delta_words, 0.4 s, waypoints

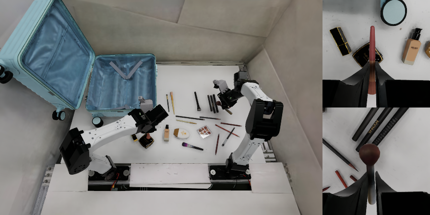R 366 895 533, -29 93 24, 74 6 67, 11. L -73 835 372, -7 84 53, 99 1 11, 9. Camera 965, 0 86 51, 100 0 0

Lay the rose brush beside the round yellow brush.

R left 93 up 2 away 83 tipaway 4 cw 34 tipright 1 close 11 L right 100 down 2 away 53 tipaway 2 ccw 1 close 9
